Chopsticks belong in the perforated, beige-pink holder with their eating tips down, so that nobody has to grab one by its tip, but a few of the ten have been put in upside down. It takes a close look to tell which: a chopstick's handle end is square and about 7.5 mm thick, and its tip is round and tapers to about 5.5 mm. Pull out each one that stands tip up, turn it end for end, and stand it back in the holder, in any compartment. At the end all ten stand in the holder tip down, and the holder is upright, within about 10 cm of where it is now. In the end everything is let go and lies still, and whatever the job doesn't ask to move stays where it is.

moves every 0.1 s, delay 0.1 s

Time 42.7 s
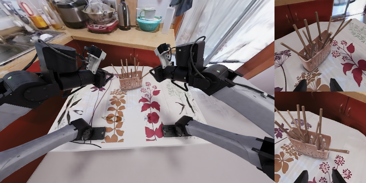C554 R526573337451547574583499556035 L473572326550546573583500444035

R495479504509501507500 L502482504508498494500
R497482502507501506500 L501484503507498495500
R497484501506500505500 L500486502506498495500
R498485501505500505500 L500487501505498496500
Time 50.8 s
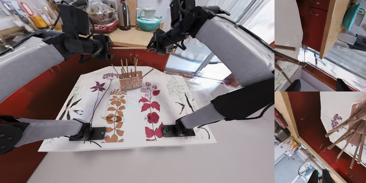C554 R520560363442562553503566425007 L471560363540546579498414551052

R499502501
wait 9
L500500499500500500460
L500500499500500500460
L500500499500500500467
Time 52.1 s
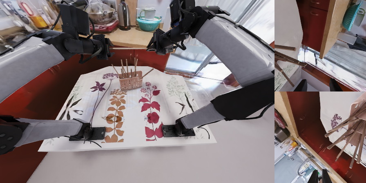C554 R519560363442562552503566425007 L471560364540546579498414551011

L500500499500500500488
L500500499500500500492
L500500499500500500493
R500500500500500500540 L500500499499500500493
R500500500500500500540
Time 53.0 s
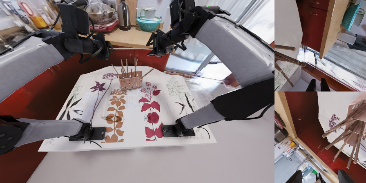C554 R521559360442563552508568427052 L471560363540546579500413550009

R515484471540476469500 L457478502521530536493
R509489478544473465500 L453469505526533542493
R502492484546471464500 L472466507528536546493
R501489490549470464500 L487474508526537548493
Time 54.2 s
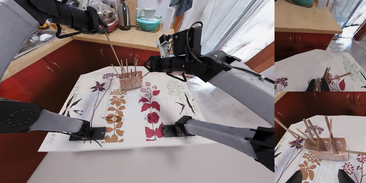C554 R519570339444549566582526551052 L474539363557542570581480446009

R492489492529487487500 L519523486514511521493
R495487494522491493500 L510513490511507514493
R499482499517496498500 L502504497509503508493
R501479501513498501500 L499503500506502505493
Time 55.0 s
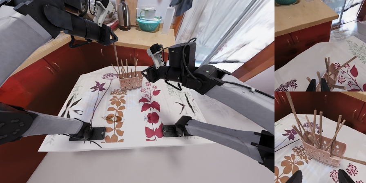C554 R517572336441544568576502565052 L480545359557545568577500436009

R502483501507500503500 L499502500502501502493
R501488501505500502500
R500494501
hold
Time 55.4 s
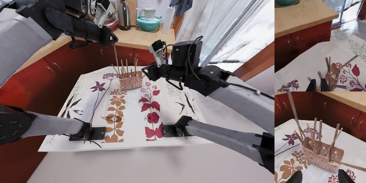C554 R517569336440539570576500565052 L480545359557545569576502435009

hold
hold
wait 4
L502511503502500498493
L504521506504500496493
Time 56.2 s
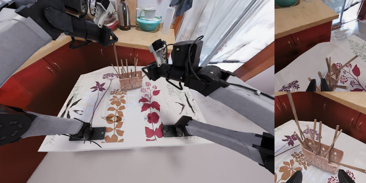C554 R517568336440538570576500565052 L480548359557544569576503435009

L502533506504500495493
L500532506504500494493
L498528504505500492493
L498524503505501491493
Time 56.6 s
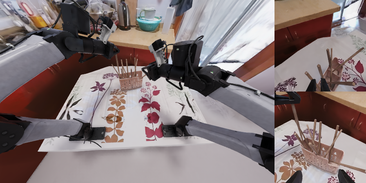C554 R517568336440538570576500565052 L480563359557545569576502435009

L497524503505501491493
L499525503505501491493
L501529501503501492493
L503531499502501494493
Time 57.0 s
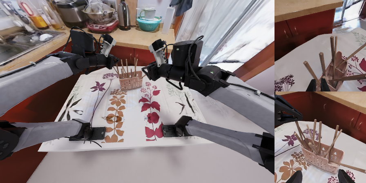C554 R517568336440538570576500565052 L477579358558542570577500436009

L503521500501501495493
L503512500501501495493
L504501501501501495493
L504498501500501496493
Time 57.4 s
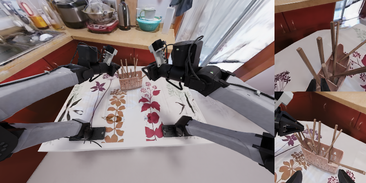C554 R517569336440538570576500565052 L477585358558542570577500436009

L503495500500501496493
L503496500499501496493
L503497500499501496493
L503497500499501496493
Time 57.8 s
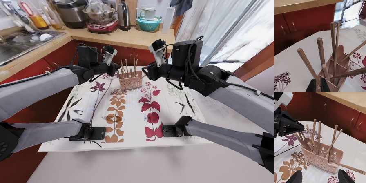C554 R517569336440538570576500565052 L478585358559540570577499436009

L503498499499502497493
L502499499
hold
hold
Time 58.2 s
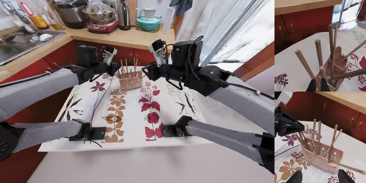C554 R517569336440538570576500565052 L478584358560539569576497435009

hold
hold
hold
hold
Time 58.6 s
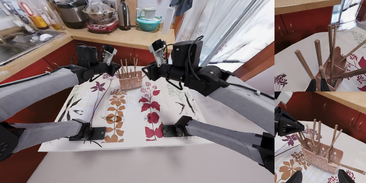C554 R517569336440538570576500565052 L478584358561539569576497435009

L500501501500499501519
L500501501500499501519
L497495495497500501515
L494489489494500502500
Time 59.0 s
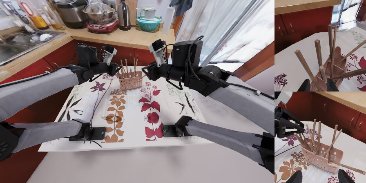C554 R517569336440538570576500565052 L478584357561540569576496435026

L491465482496505500500
L489440475500510497500
L478435474504515493500
L471446472506519492500
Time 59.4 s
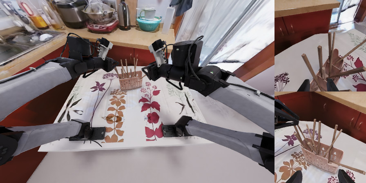C554 R517569336440538570576500565052 L473569355564536568574494433026

L464480480504520493500
L465502487503520494500
L478521499503517494500
L490534510502513495500
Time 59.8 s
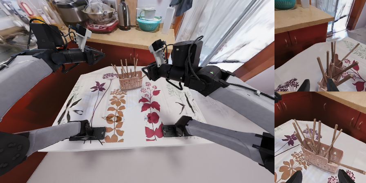C554 R517569336440539570576500565052 L456565355573526563567493426026

L511545513501510496500
L524548513500508498500
L529538511500506499500
L528528511501504499500
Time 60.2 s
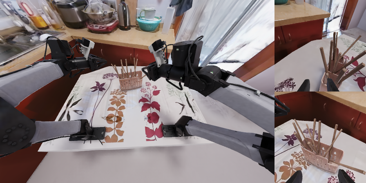C554 R517569336440539570576500565052 L462578358579525555559490420026

L521523512
L517524512499499500500
L514524510497499500500
L511523508496499501500
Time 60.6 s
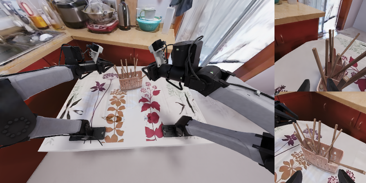C554 R517569336440539570576500565052 L467583361581523554557491419026

L507519504496498501500
L505516502496498501500
L503514501496498501500
L502514501496499501500
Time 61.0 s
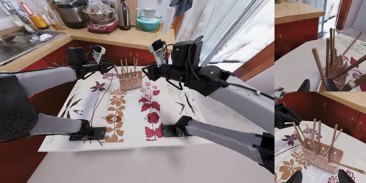C554 R517569336440539570576500565052 L468584362581523555558491419026

L503514501496499501500
L503514501496499501500
L502513500496499501500
L501509500
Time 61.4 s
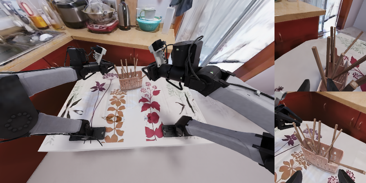C554 R517569336440539570576500565052 L469586362580525554558489419026

L500504500
L500502500
L500502499
hold
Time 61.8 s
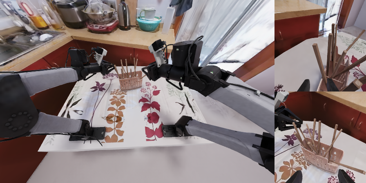C554 R517569336440539570576500565052 L469587362580526555559489420026

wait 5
L502501497499500500474
L504500494500500500474
L504499495500500500491
R500499500 L502500496500500500492
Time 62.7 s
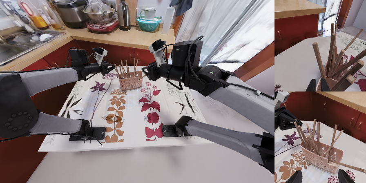C554 R517569336440539570576500565052 L469587361580526554558488419009

L498490495496500500492
L494481494492500499492
R505493506492507507500 L490467497491500499492
R510486512485514515500 L488454498492501499492
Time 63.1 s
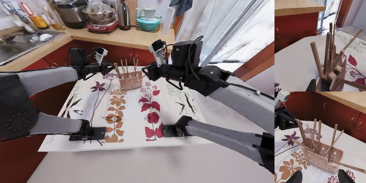C554 R517569336440539570576501565052 L469586361580530552558482421009

R514477518480521522500 L487444500496501499492
R516468521479526527500 L488443499497502498492
R516469520477528529500 L490449498497503498492
R516474519476529529500 L490454498497503499492
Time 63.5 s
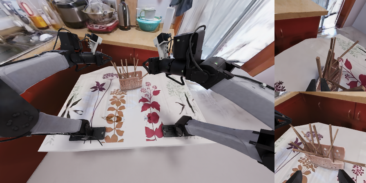C554 R519563340445541573584529546052 L465570364579531553560478423009

R516480518475530529500 L491457497495504499492
R516484516475530529500 L491459495494504498492
R515486515475531529500 L489451496493502496492
R515486514475531529500 L487444497492499494492
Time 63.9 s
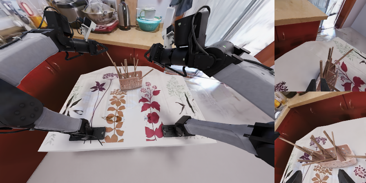C554 R521558344453546575580559514052 L462557366579534551560473425009

R514488513475531529500 L477442508482490487492
R514489512475531528500 L469446516472481481492
R514492512474531528500 L465463521463473474492
R513494512474531528500 L466479521457468471492
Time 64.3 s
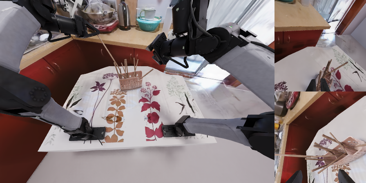C554 R522554348460553575557578475052 L452538374574533559567449446009

R513496511474530527500 L472497515454464469492
R511497510475530527500 L476503512455462469492
R510497510478527525500 L485514502455460469492
R508498509480525523500 L493517497457459470492
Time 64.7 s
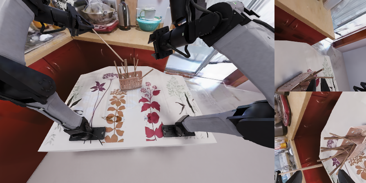C554 R523552352465560572526580446052 L446542378561544566557418502009

R507500508483520518500 L508525487457458470492
R505500507486516515500 L523526476459457470492
R504502506490511510500 L539520466464460473492
R504502506493507507500 L546513465470462475492
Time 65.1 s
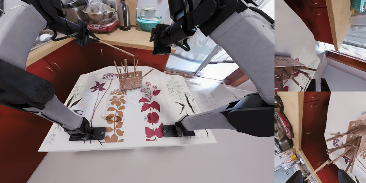C554 R523552354468564570509576435052 L454557372552561560528421555009

R501504509496504505500 L543506472479470481492
R499506512498503503500 L537502481486476485492
R495510517498502503500 L521495492494482490492
R492515522499501503500 L512490498499488493492
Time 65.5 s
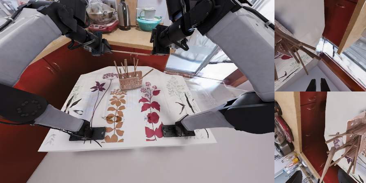C554 R523554355468565569505574433052 L471565362549569553505437578009

R491517525 L501483501504491496492
R491517525 L497479503507494497492
R493510521501501503500 L497479502508496498492
R495505517502501503500 L497479502508498499492
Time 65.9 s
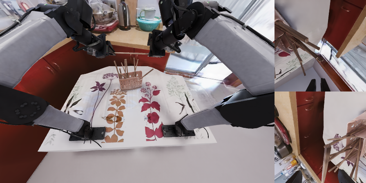C554 R521560360469566568505573431052 L472566362547570553499440580009

R497502513502501503500 L498479501508499499492
R499500511501501503500 L498479501509499499492
R499501509 L498480501508499499492
R500501509 L499484500507499499492
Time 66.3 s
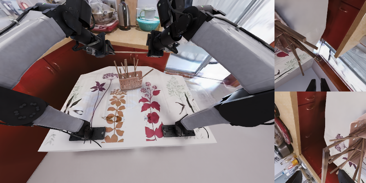C554 R520560361468565569505573432052 L471563362547567557497437577009

R500501509 L500492501503500500492
R500501509 L501498502
R499501507 L501502502
R499499504 L501502502
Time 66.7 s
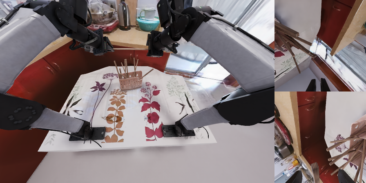C554 R520561363468565569504573432052 L471561362547565559497434575009

R499498501 L501502502
L501502502
L501502502
L501502502
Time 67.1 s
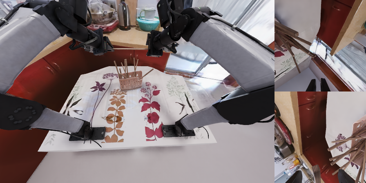C554 R520561364467565569503574432052 L471560362547565560497433575009

L500504501
L500504500
L500503499
L499502498
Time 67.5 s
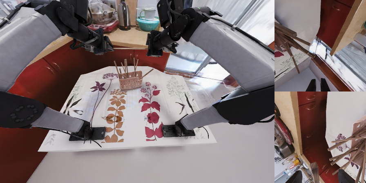C554 R520561364467565569503574432052 L471560363547565559497434575009

L499502498
L500502498
L500502499
hold
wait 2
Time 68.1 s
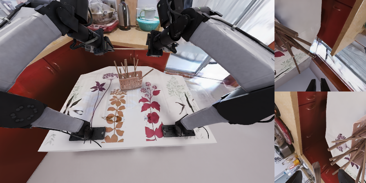C554 R520561364468565569503574432052 L471561362547566559497435576009

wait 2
R501503506
R501506512
R500506511
R497505508
R496502503
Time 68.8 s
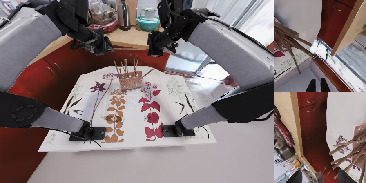C554 R521562366469565569501573432052 L471561362547566559497435576009

R496500501
R497500501
R497500501
R497501501
R498501501
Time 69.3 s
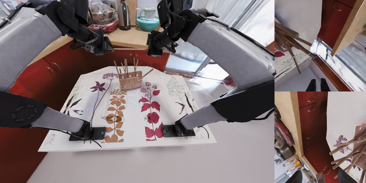C554 R521562366468565569501573432052 L471561362547566559497435576009

R498501501
hold
hold
hold
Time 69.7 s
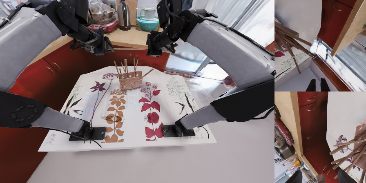C554 R520562367468565569502573432052 L471561362547566559497435576009

R500500499500500500460
R499500499500500500460
R499500499500500500467
R500500499500500500487
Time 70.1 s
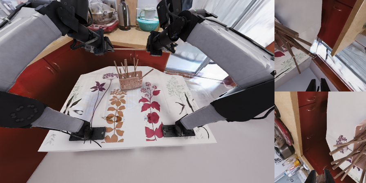C554 R520562367468565569503573432008 L471561362547566559497434575009

R501500500500500500493
R501500500500500500493
R500500499500500500493
hold
L500501499500500500540
L500501499500500500540
L491492485502501503532
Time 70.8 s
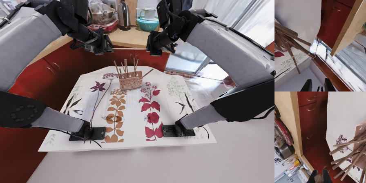C554 R520562367468565569503573432008 L471561362547566559497434575048

L482484472504503505506
R512487508507490490493 L481482465515511516500
R523475517514479479493 L484478462526519525500
R531455530523472471493 L488486467533524533500
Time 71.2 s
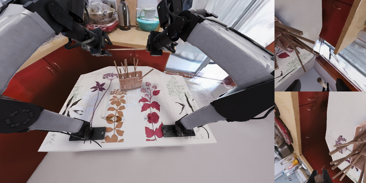C554 R524557371467562571516578439008 L468556353546564562516426565052

R532444535528468465493 L492496475535526539500
R518445531530465461493 L497502484537527541500
R506450526530464459493 L498500489539527541500
R489458517531464457493 L498497490542527540500
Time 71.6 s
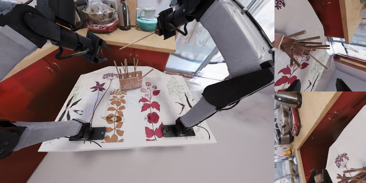C554 R531536383464548580556580478008 L468560345542561567560426530052

R478463511533465457493 L499493490543528540500
R465473501534467457493 L501493489544528540500
R455477494536468458493 L502494490544528539500
R443490484536467460493 L504499488543526538500
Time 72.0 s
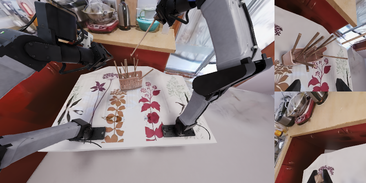C554 R524529385457540581582555516008 L470563339543554572584448488052

R440501479536469463493 L505502486542525536500
R447513472533473468493 L506504485536521530500
R454507468533476475493 L505504486531517524500
R468499472529482484493 L504500491524511515500
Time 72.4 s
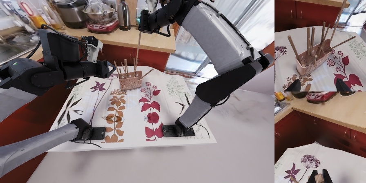C554 R504544377444543571582518554008 L473569331548547574587485453052

R479495479524488491493 L504499495518506509500
R490490488518494496493 L501494500513502503500
R497490493512498498493 L499491503509500500500
R500483496510500501493 L497489504507498498500
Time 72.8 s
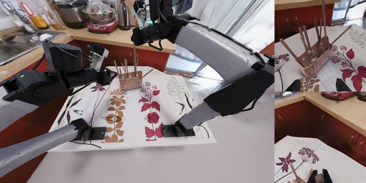C554 R498550372440540569576502565008 L475571329550544574583498445052

R503480497508501502493 L497490504507497497500
R503478496507501502493 L497490504506497497500
R503478496507501503493 L497490504506497497500
R503478496506501503493 L498492502505498497500
